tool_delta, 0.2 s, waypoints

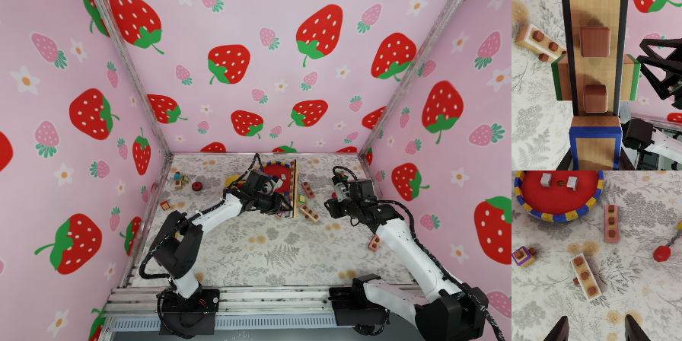R 310 713 419, -20 77 61, 95 1 31, 43. L 133 716 394, 87 49 -1, 47 -85 -24, 30. Camera 904, 1 78 63, 100 -2 0

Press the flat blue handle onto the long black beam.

R496504499496498502501 L473468511525492479470
